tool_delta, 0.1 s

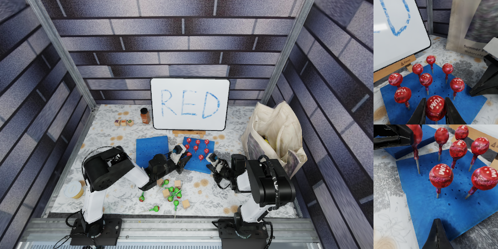R 109 842 417, -67 50 55, 61 -5 79, 0. L 6 781 449, 77 18 61, 62 2 -79, 25. Camera 873, 0 77 64, 100 0 0

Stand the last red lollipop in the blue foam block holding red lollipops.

R483491500503493507500 L490500500500496500475
